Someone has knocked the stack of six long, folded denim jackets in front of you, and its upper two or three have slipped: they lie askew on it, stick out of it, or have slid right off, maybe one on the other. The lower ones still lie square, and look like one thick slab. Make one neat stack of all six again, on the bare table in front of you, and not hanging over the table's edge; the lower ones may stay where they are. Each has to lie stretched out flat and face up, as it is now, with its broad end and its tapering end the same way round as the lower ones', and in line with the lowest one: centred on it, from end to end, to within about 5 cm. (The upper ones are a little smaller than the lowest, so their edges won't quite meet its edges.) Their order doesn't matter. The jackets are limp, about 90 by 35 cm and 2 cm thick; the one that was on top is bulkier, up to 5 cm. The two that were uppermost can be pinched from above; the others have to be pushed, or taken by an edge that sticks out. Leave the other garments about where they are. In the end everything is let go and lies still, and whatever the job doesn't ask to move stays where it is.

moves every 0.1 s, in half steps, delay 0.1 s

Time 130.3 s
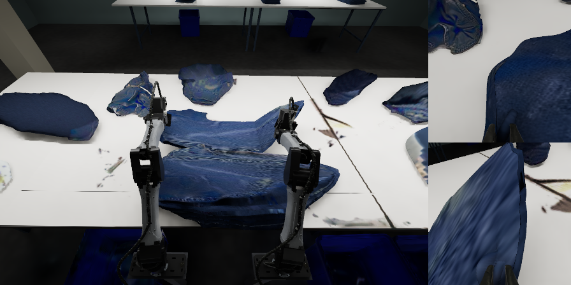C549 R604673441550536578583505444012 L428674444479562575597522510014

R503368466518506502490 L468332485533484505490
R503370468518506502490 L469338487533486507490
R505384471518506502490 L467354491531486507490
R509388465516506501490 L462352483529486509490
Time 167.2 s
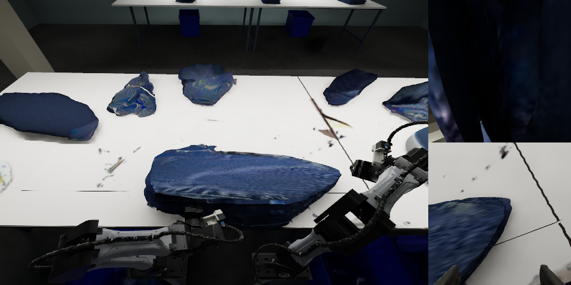C549 R645652349521574564594502467073 L486681326498540592498592460000

L508494435503492486500
L498496434505486486500
L495498446506482477500
L498502460505478469500
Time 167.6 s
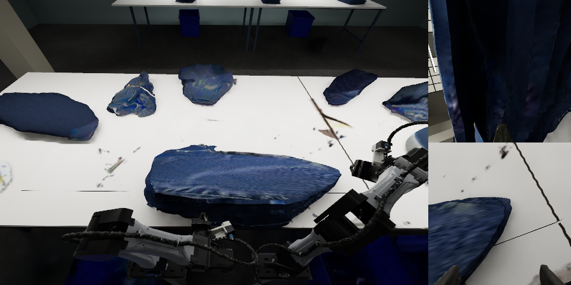C549 R645652349521574564594502467073 L494681315502541591503591459000

L510512477504478459500
L525522486502478456500
L537530490502480454500
L547534490501482450500
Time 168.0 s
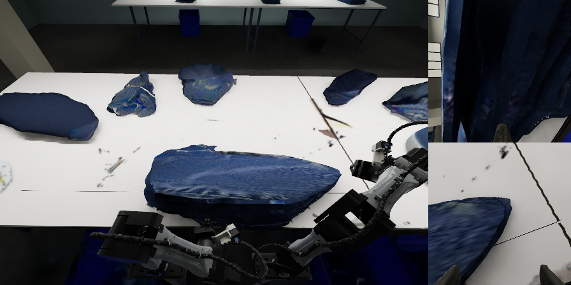C549 R645652349521574564594502467073 L499683312501539592525589462000

L553536491501484446500
L555536491501486446500
L558538497501486446500
L558538501503486445500
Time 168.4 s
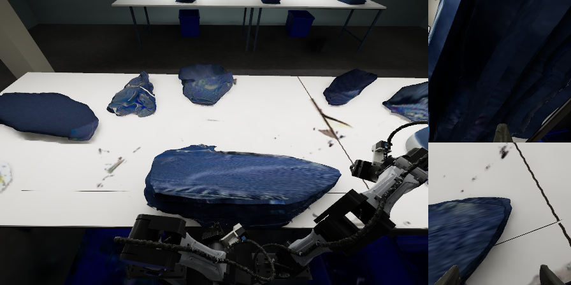C549 R645652349521574564594502467073 L508690310503539592550579464000

L559540505503486445500
L555540511505486445500
L556540515507486447500
L556540517507486447500
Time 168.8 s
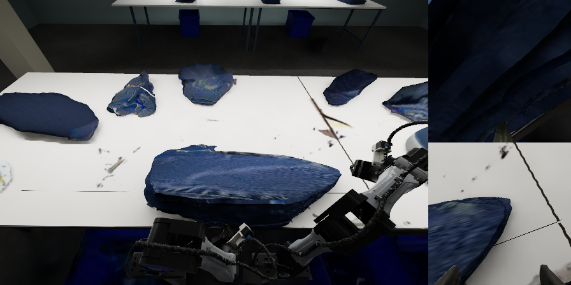C549 R645652349521574564594502467073 L517697310507539592572561468000

L550534523508488455500
L541526528506490461500
L525514534506494475500
L513508537507498487500
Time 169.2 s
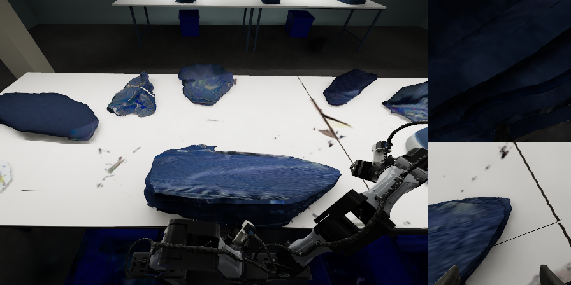C549 R645652349521574564594502467073 L525704314510537592587542474000

L499506536508502501500
L489506537507502507500
L486500542507498507500
L486494543509498507500
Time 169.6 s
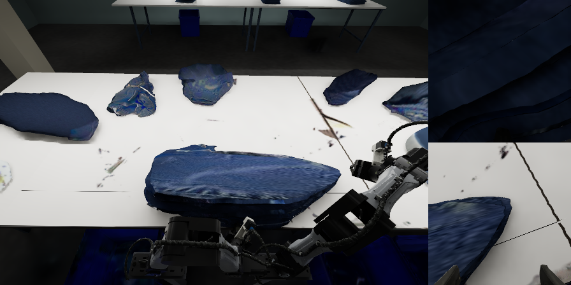C549 R645652349521574564594502467073 L528705317513537592588538472000

L484494542507496505500
L480496540507494505500
L479496538504494504500
L477496538504494504500
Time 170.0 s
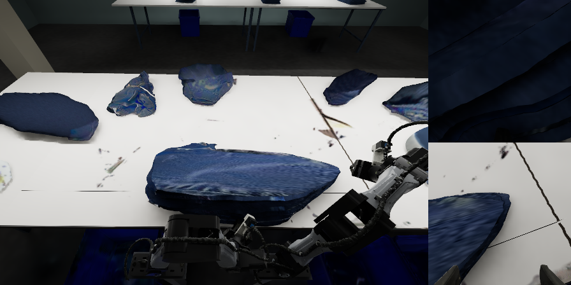C549 R645652349521574564594502467073 L529705320514536592588539472000

L477496536504494504500
L477496534502494504500
L477496528502494504500
L476496524502494504500
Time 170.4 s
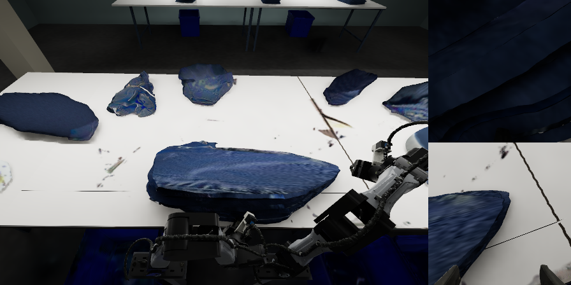C549 R645652349521574564594502467073 L529705323514535593588539472000

L476496520502492504500
L476496520502492504500
L476496520502492504500
L476496520502492504500
L476496520502492504500
L476496520502492504500
L476496520502492504500
L476496520502492504500
L476496520502492504500
L476496520502492504500
L476496520502492504500
L477494512502492504500
L476494506502492504500
L479490486502492504500
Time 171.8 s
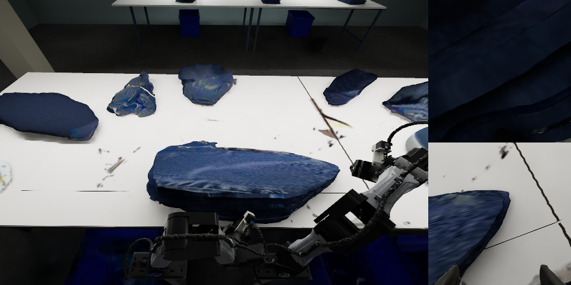C549 R645652349521574564594502467073 L529705323514535592588539472000

L479486468505494506500
L475472450505494506500
L470458440503496506500
L453432450501492506500
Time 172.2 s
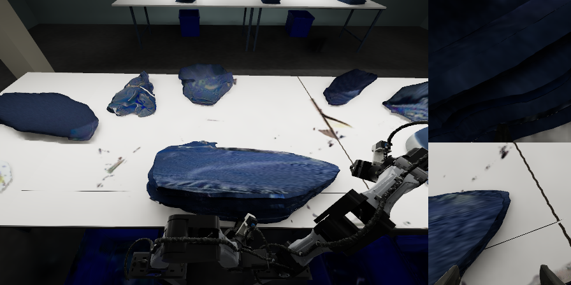C549 R645652349521574564594502467073 L530704318513536592589536473000

L436408464499490506500
L420384479497488506500
L410374486495488509500
L401376497489488511514
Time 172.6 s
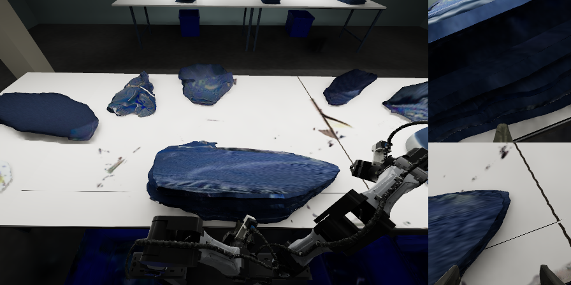C549 R645652349521574564594502467073 L526689312512538592592530476000

L396382502485488511508
L385394515481488512512
L381400521477488512505
L377408534473486513516
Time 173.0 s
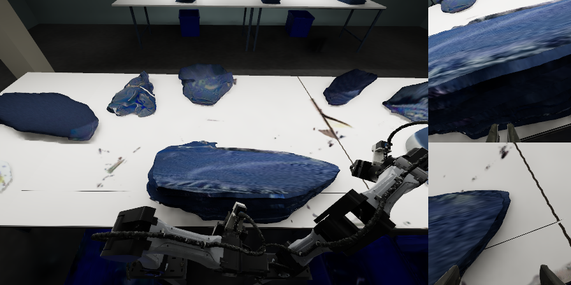C549 R645652349521574564594502467073 L515667313510544589596520479012

L379412533471486513512
L380416531469490513517
L382420529467492513512
L380432525467496513517
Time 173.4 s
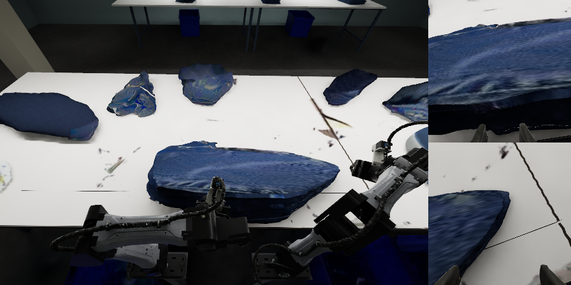C549 R645652349521574564594502467073 L499649321504554584599509489034

L379444521465498513511
L390472510469504515515
L404488505471508515510
L418502500473512513506
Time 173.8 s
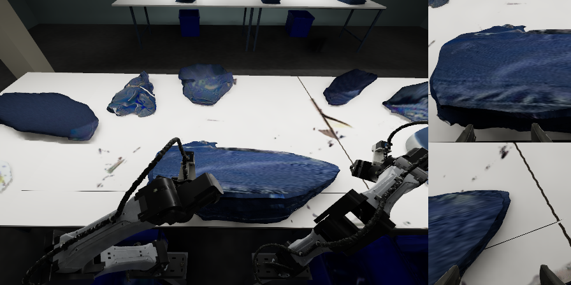C549 R645652349521574564594502467073 L479637327497563577600505500054

L451508495479516512500
L457506496481518508510
L454506500482518504509
L431500510484510499505
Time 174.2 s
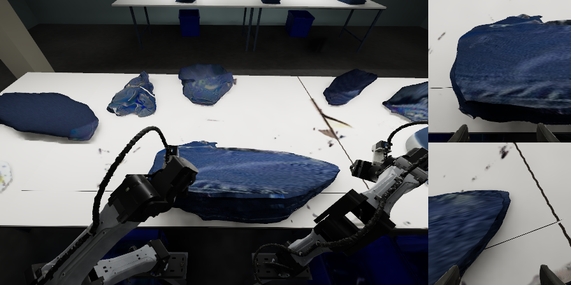C549 R645652349521574564594502467073 L467636329494570571600507501063

L462498504490518499500
L472494507492524497510
L471494513491526495510
L444490519491516493505
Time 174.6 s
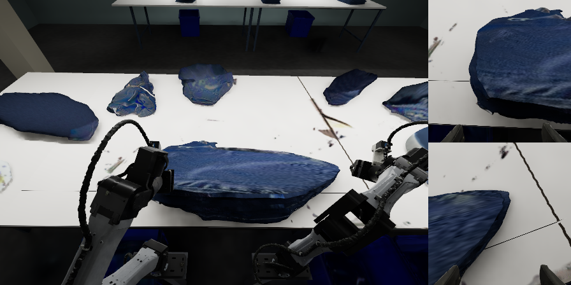C549 R645652349521574564594502467073 L454635330492574567600506506073

L473494517493522495500
L480496520493528495509
L474496521493528493509
L452492521493518493505
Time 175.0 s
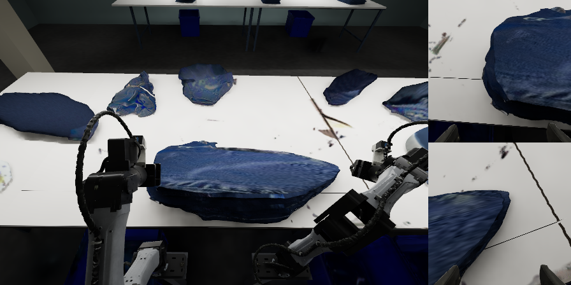C549 R645652349521574564594502467073 L443633332491577563600504508081

L471496517493520493500
L487500513493522493507
L489502509493520493507
L486496503497514492500
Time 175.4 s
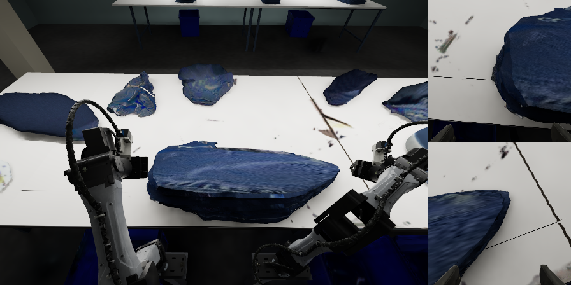C549 R645652349521574564594502467073 L433633336493580559600503508088

L490498505497514492500
L496502504497514492500
L502502504497512492500
L504500504497510492500
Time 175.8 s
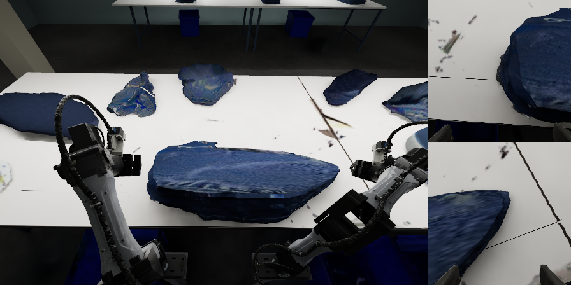C549 R645652349521574564594502467073 L428632337494581558600502507090

L504500504497510494500
L502500502497508494500
L500504502497508492500
L504504502499508492500
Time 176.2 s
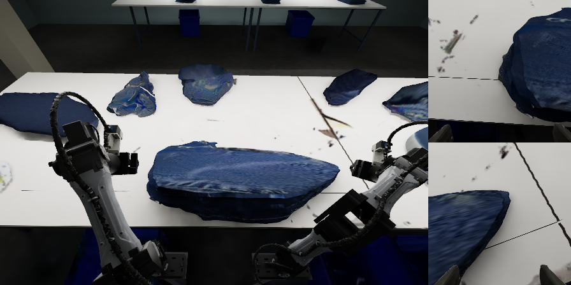C549 R645652349521574564594502467073 L425631338495582557600501507090

L510504501499508492500
L516504501499510494500
L518502500501510494500
L518502500501508494500
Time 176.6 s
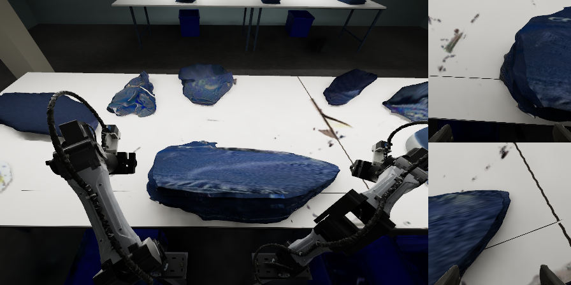C549 R645652349521574564594502467073 L424631338495582557600501507090

L516502501501508494500
L514504501499506494500
L510504499500504496500
L506502499
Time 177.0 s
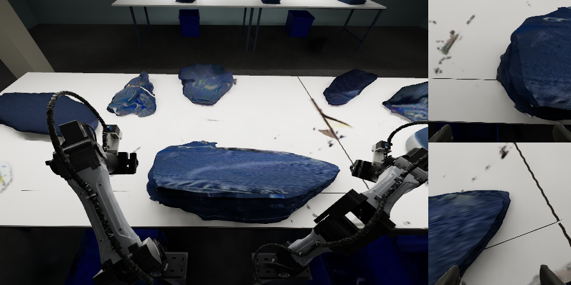C549 R645652349521574564594502467073 L425631338498582557600499504090

L504502500
hold
hold
hold
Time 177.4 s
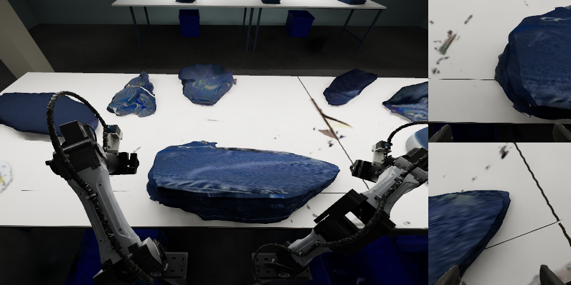C549 R645652349521574564594502467073 L426632338499582557600498504090

hold
hold
hold
hold
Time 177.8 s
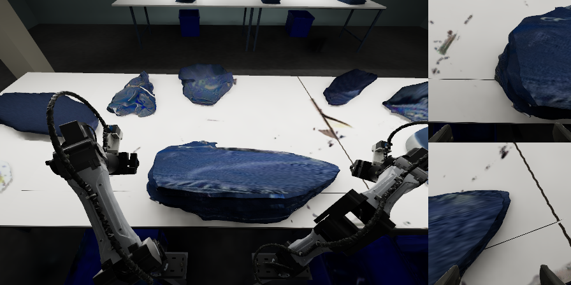C549 R645652349521574564594502467073 L426632338499582557600498504090

hold
hold
hold
hold
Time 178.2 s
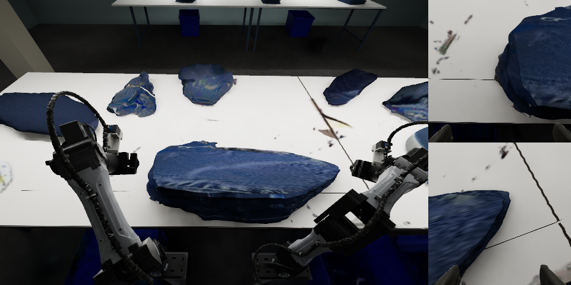C549 R645652349521574564594502467073 L426632338499582557600498504090

hold
hold
hold
hold
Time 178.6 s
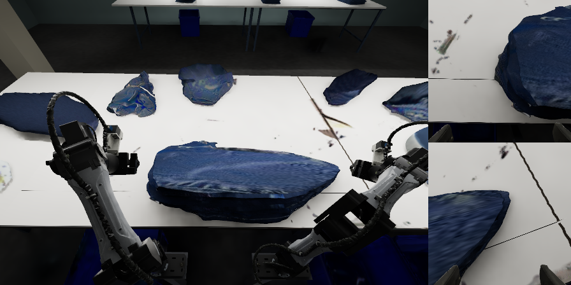C549 R645652349521574564594502467073 L426632338499582557600498504090

done
